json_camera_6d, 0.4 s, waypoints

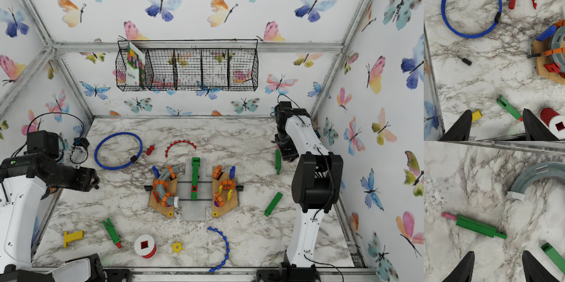R 302 51 928, 31 51 80, 15 81 -57, 58. L -394 121 738, 7 25 97, 98 14 -11, 60. Camera 883, 0 -63 -78
{"right": {"position": [0.302, 0.051, 0.928], "rotation": [0.940, -0.296, -0.168, 0.152, 0.806, -0.573], "gripper": 0.058}, "left": {"position": [-0.394, 0.121, 0.738], "rotation": [0.161, -0.958, 0.235, 0.984, 0.138, -0.111], "gripper": 0.060}}

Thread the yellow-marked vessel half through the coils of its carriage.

{"right": {"position": [0.368, 0.097, 0.957], "rotation": [0.969, -0.059, -0.239, -0.103, 0.785, -0.611], "gripper": 0.059}, "left": {"position": [-0.394, 0.120, 0.739], "rotation": [0.162, -0.959, 0.231, 0.984, 0.139, -0.110], "gripper": 0.060}}
